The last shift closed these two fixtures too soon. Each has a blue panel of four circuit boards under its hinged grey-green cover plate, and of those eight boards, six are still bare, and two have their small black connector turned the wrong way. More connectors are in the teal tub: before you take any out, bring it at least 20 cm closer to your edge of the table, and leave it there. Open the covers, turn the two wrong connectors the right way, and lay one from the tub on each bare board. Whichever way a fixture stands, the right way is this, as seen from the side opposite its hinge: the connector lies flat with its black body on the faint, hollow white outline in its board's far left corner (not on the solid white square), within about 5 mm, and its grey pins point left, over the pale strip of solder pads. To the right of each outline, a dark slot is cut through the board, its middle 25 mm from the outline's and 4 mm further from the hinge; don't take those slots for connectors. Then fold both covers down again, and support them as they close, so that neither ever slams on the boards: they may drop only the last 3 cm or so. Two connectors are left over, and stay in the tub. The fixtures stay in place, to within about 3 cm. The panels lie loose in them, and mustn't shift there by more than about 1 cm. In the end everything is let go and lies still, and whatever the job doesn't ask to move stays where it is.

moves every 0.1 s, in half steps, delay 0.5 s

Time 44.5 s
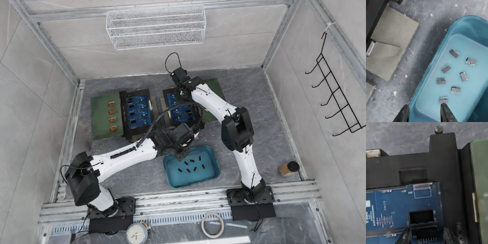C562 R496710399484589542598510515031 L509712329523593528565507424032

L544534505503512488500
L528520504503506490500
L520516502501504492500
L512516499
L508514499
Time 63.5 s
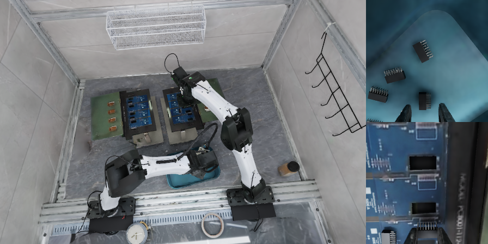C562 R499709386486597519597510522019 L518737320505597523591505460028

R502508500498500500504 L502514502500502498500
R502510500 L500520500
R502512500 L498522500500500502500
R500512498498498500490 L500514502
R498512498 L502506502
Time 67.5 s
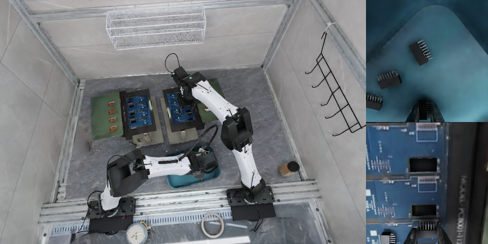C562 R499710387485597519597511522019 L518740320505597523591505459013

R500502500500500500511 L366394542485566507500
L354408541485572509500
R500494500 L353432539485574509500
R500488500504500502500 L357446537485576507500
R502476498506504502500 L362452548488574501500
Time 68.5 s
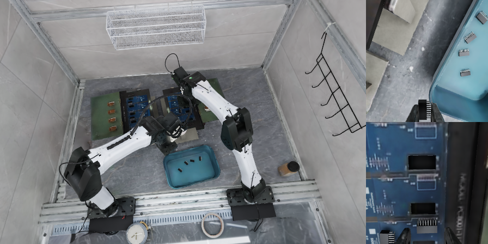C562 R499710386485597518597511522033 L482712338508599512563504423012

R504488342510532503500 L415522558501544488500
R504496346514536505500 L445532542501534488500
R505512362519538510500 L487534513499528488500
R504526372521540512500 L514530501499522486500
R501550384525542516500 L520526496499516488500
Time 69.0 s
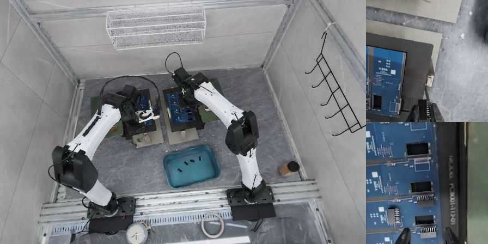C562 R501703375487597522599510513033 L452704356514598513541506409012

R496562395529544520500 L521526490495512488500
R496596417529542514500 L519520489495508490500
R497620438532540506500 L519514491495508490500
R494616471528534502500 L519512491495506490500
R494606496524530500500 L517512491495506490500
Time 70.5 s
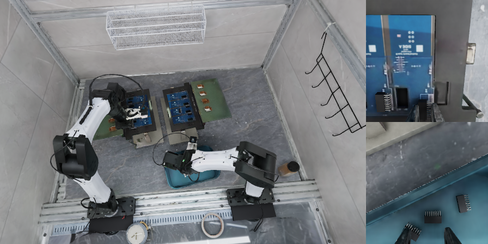C562 R502733327497590544598512484033 L445712360521597508528502404012

R516512505505504492500
R512508503502502494500
R506504502
hold
hold
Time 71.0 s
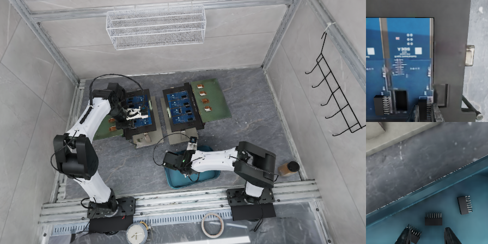C562 R503734327498589545598511483033 L445711359521597508527502404012

hold
hold
R500508502500500502500 L498498498500500500515
R498514506 L498498498500500500515
R500518504 L498498498500500500511
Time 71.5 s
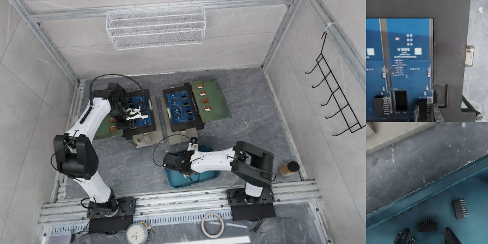C562 R504735328500589546598509482033 L446711359521597508527502404012

R500516504
R498510502 L500490500504500500500
R496504502 L500484500
R494500502 L500472500510500499500
R496500500 L498458500514500499500
L500458502514500499500
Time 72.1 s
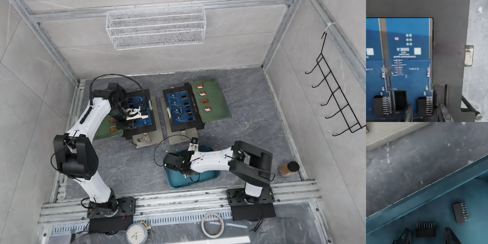C562 R505738328501589546598509482033 L446712359521597508527502404026

L500464502512500499500
L500474502510500499500
L500480502508500499500
L500480502508500499500
L500480502508500499500
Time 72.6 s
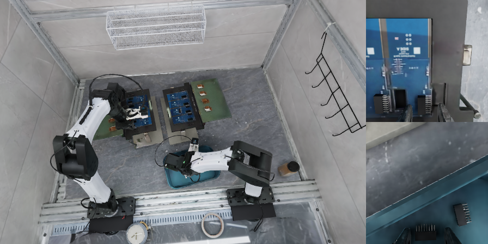C562 R505738328500588547598510481033 L446709359522597510527504404026

L500482502508500499500
L500488502
L500496504
L500502504
L500504504
L500504502
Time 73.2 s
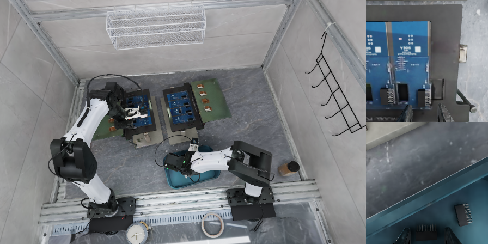C562 R505738328499588547598510482033 L445707359522597513527506404026

L502504502
L502504502
L500504500
L500506500
L500504498
L502504498
hold
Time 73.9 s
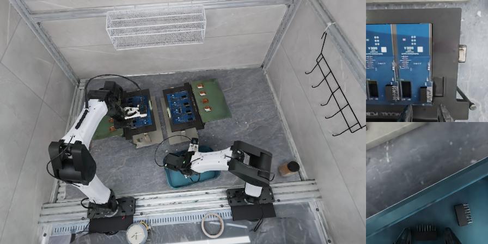C562 R505738328500588547598510482033 L446706359522596515527508404026

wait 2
R500500500500500498479
R500500500500500498479
R498500500500500498489
R500500500500500498494
R496494502500500502494
R494486502502500504493
R502476498500500502490
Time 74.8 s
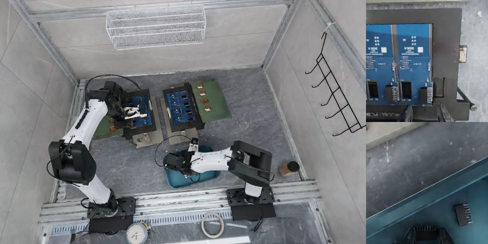C562 R505738328500588547598510482021 L446706359522596515527508404026

R513466493498498500504
R515436483490488495500
R512410477485480493500
R496372504484474497490
R486348531484470501490
R484358575488472501504
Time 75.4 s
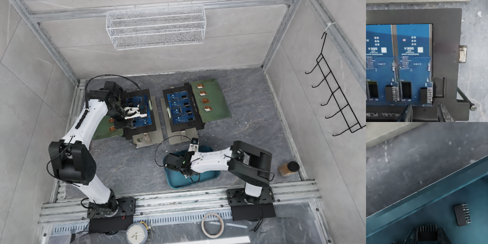C562 R506738328501589546598508482019 L446706359522596515527508404026

R488376601490472499500
R489412619490472493500
R482436629491470491500
R474462636491468489500
R471472638492468493500
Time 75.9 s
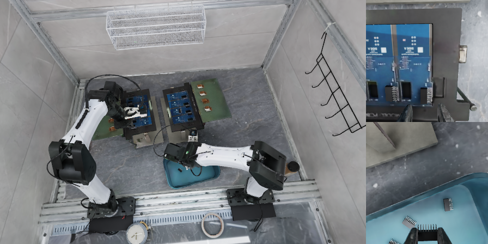C562 R503716333495591541599509492019 L446706359522596514527508404026

R469478644496466498500
R468482650498466502500
R468490652502466504500
R468496654506466506500
R469500648511470509490
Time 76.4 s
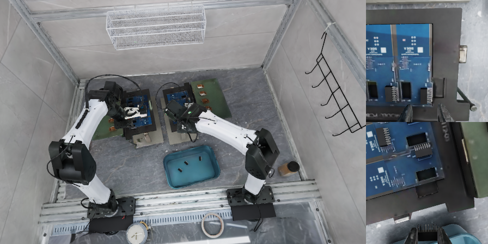C562 R501703362494593537600506501019 L446706359522596514527508404026

R467500648517474513490
R469506614515480511504
R472510582513484511500
R477514542507488509500
R478512524505490508490
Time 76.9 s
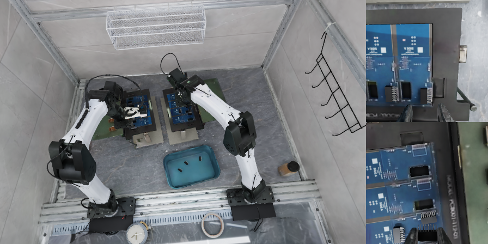C562 R498703391489592536599507513019 L446706359522596514527508404026

R477502518507492509490
R477502516507494509504
R479502512505496508500
R481498513505496508500
R481494513507496509490
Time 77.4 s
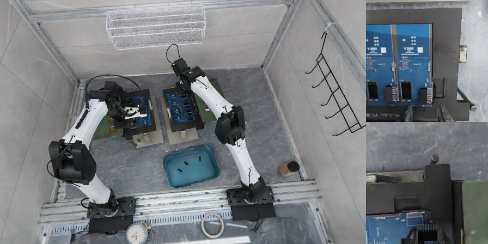C562 R497709407485591538598507521019 L446706359522596514527508404026

R479494512507496509490
R479494512507496509504
R481490513507496509500
R485490511505498508500
R489490507504498506490
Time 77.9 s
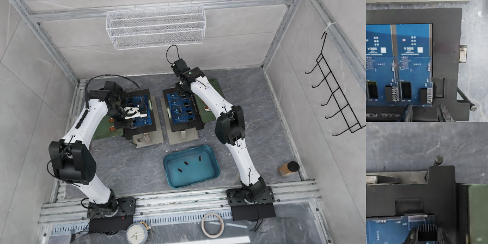C562 R497710408484591538597508522019 L446706359522596514527508404027

R494492504
R496492502502500502504
R498494502
R500494500
R502494500502500500490
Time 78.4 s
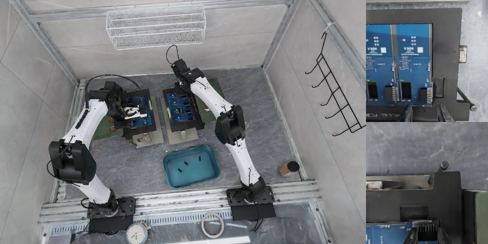C562 R495711409482590539597510523019 L446706359522596514527508404027

R502494500
R500496500502500500504
R502494500
R502494500
R502494500500500500490
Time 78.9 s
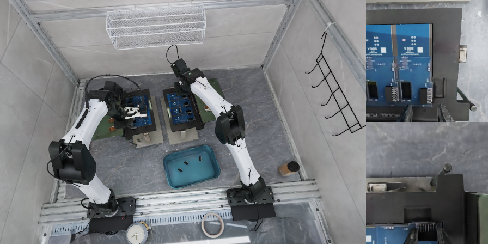C562 R494710409480590540597511524019 L446706359522596514527508404027

R502494498
R502492500500500500504
R500494498
R500494498
R500494498500500500490
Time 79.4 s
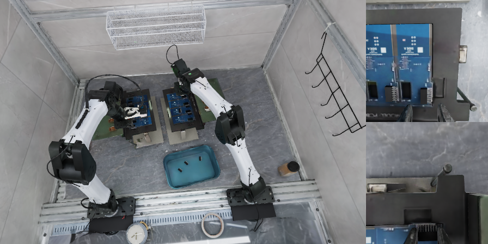C562 R494711409480589540597511524019 L446706359522596514527508404027

R502494500
R500494500500500500504
R498492500
R496494500500498500500
R498500500500498500490
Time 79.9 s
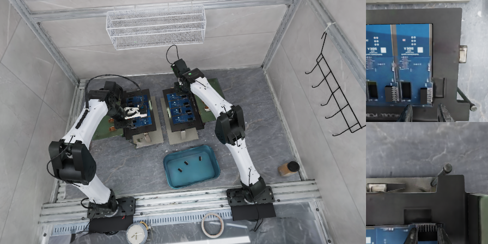C562 R494711409480589540597511524019 L446706359522596514527508404027

R500508498
R500510498498498498504
R500510498
R500510498
R500510498498500500490
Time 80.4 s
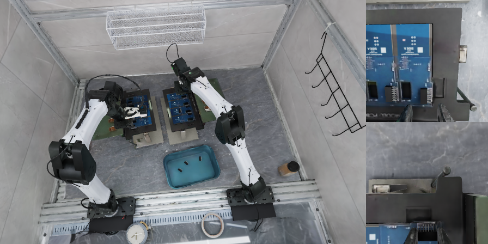C562 R494708410479589541596511524019 L446706359522596514527508404027

R500510498
R500510498498500500504
R500506500
hold
R498500502500500500490
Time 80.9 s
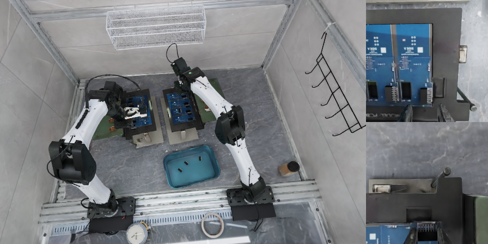C562 R494708410480589541596511525019 L446706359522596514527508404027

hold
R498500502500500500515 L500488502498478504500
R500500502500500500515 L500478502496458506500
R500500502500500500511 L542476479497440508500
L583474460499432510500
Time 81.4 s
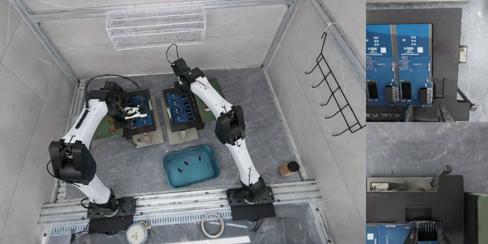C562 R494709409480589540596511525019 L446706359522596514527508404027

R498492502502500500500 L617478441505426510500
R498486500502500502500 L625482437512418507500
R504480496 L619494445518410505500
R509474491502502500500 L616502453522406502500
R518448479 L618508457526406498500
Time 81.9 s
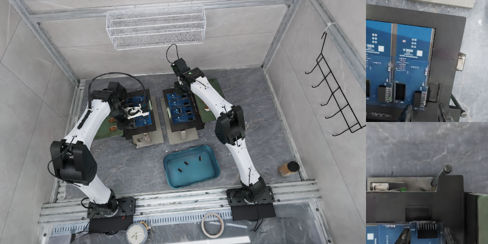C562 R494709409480589540596511525032 L452707356517598512544503410027

R527420468506502500500 L621510459531406494500
R565404437504504500500 L627520462533404488500
R599396411500506498500 L631532466533404486500
R626410397500508500500 L640538485538406479500
R638422406502510502500 L652536504542408469500
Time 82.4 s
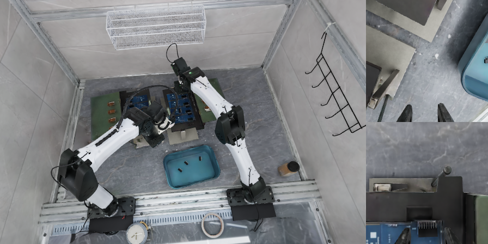C562 R494708409479589540596511525032 L480709339505598517573508432027

R644452407500510502500 L646548529543418465500
R637466410502508502500 L635562544543428467500
R631476408504506502500 L598558554536444475500
R629478408508506503500 L570546555532458478500
R629476408512506503500 L538520549527474484500
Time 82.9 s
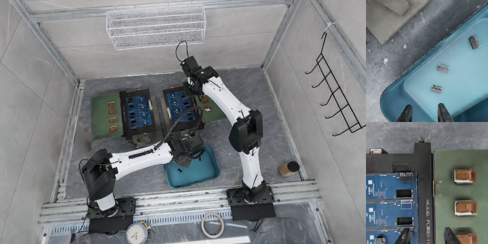C562 R512693392482590539597510522032 L505720326494596528594514470027

R627478407514506503500 L525504542523484488500
R627482409516510503500 L517494537521490492500
R627486411518514501500 L512494531516492495500
R602492428516514499500 L506492529516492497500
R579496442512512499500 L504490526514494497500
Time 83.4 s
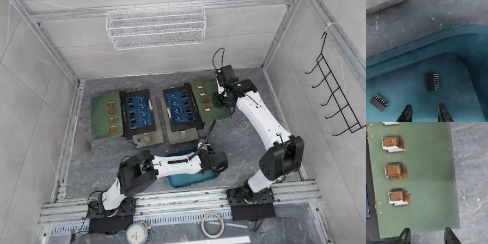C562 R538687375484590540598511514032 L519736329492592538600509499027

R543504467506504498500 L504486526514494497500
R521514482 L504486526514494497500
R505518490 L502486526514494499500
R498518494 L502486526514496499500
R498516496 L502488522512496499500
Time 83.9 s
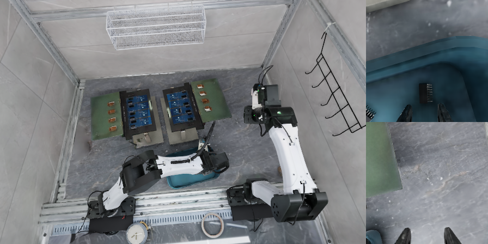C562 R567680356491584554599511500032 L521738331494591540600506503027

R498516494 L505490516510496499500
R498516494 L505492510506498498500
R500512496 L506494506
L504498500
L502500498
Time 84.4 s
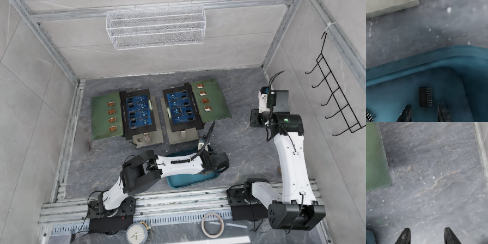C562 R570680355491583555599510500032 L521737333493590543600505504027

hold
hold
hold
hold
L500506502
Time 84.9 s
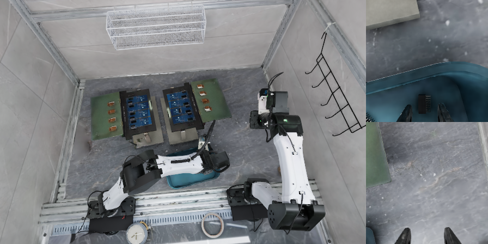C562 R570682354491584553599511501032 L522736334493588546600504506027

L500514504
L500518504
L496520502
L494516500
L492512497
L490512497
L488514495
L488512495
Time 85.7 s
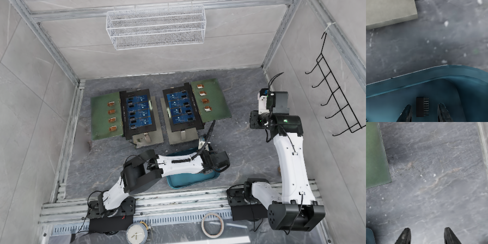C562 R570682354491584553599511501032 L522737335494588547600503506027

L490510497
L496504498
hold
hold
hold
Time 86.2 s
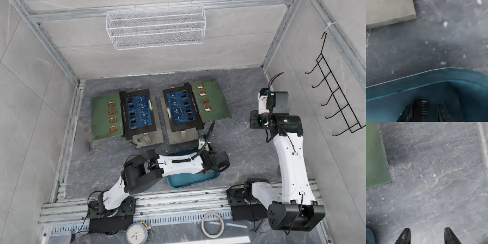C562 R570682354491584554599511501032 L522738335494588547600503506027

L500500498498500500481
L500500498498500500481
L500500498500500500490
hold
L502494498500500498500
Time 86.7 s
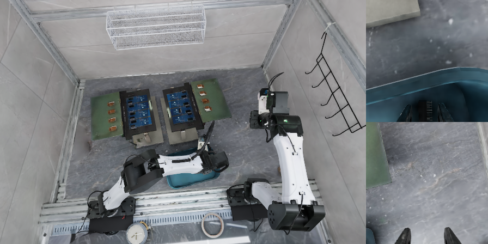C562 R570682354491584554599511501032 L521738335493588546600504506027

L504486498500500496500
L500478494498504498504
L499468490496506498500
L490444473486524503500
L481420456477540506500
L447384462471560508500
L420358474469572508500
L389364506473578508500
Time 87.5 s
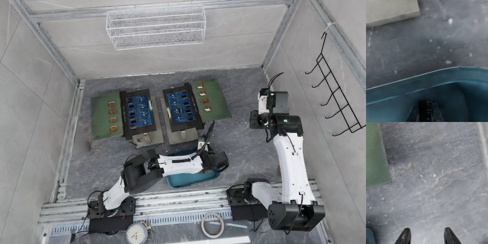C562 R570682354491584554599511501032 L521738335494588546600504505012

L377382529477582506500
L372414544479584506500
L376434553482584505500
L381446561486582499500
L385448563490582493500
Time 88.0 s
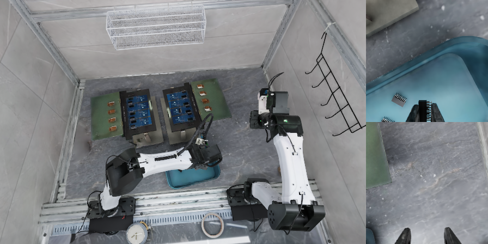C562 R570682354491584554599511501032 L515724331501594534597507478012

L391444568497580484500
L398438574502580478500
L403438583510578473500
L407446587514578471500
L405472585514576471500
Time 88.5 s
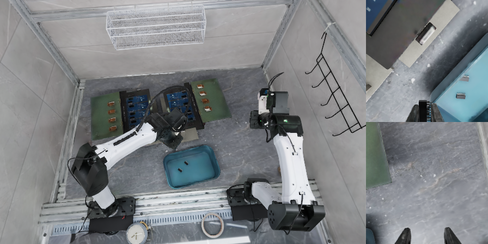C562 R570682354491584554599511501032 L489711345508598518582504443012

L405486585516572471500
L405496591520562471500
L408498597524550474500
L438504575522538478500
L468510552517528481500
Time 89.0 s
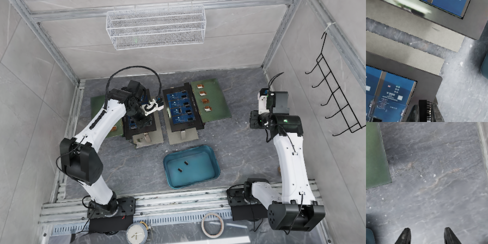C562 R570682354491584554599511501032 L461703365525596512554497416012

L503510518511522485500
L526506506507516486500
L528500502505510488500
L526502500503506490500
L524500500503506490500
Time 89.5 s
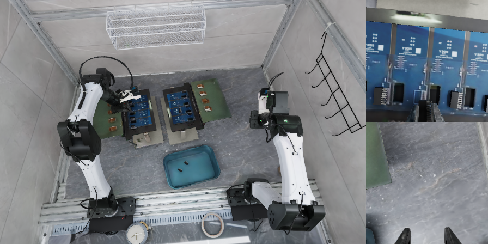C562 R570682354491584554599511501032 L438708381538592514534500406012

L524496500503504490500
L522494502503504490500
L520494500503504492500
L520494500501504492500
L520494500501502492500
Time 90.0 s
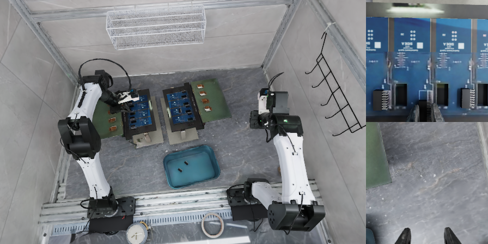C562 R570682354491584554599511501032 L439711381540591512529500404012

L518494499501502492500
L512496499
L506496500
hold
hold
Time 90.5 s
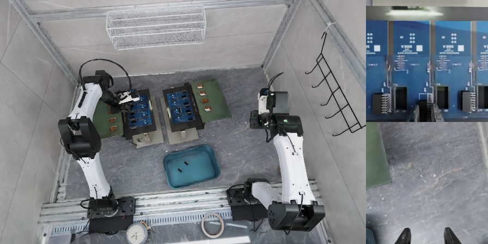C562 R570682354491584554599511501032 L440711381541590513528501404012

hold
hold
hold
hold
hold
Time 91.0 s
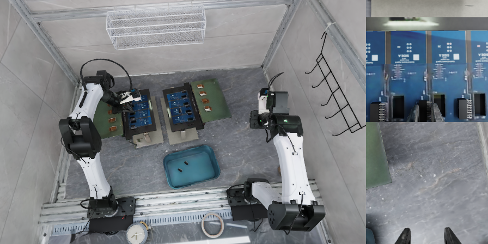C562 R570682354491584554599511501032 L442710381544589512527500404012

hold
L496500502
L496500502
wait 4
L498500500500500502515
L498500500500500502515
L498500500500500502511
L498498500
L498492500502500502500
L498484500504500502500
L500472498506498500500
L502458496508496499500
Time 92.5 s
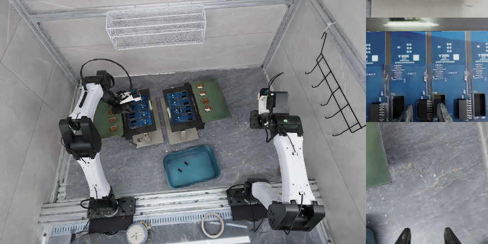C562 R570682354491584554599511501032 L442710381545589512527500404026

L526442506511492493500
L551428518515490487500
L607430518514492479500
L655438516514498473500
L684448510510500469505
L690454507509500465505
L681464500507498466500
L675468499505498466500
L646476499504500472500
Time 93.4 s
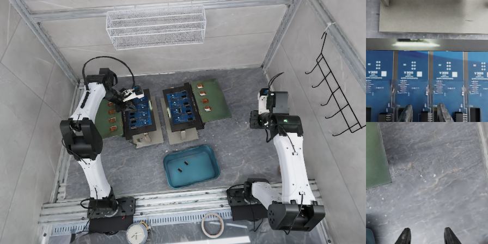C562 R570682354491584554599511501032 L450705383547587516529502404026

L622484501506500474500
L576506506501498482500
L541526509499496488500
L519532510496496494500
L514528507496496496500
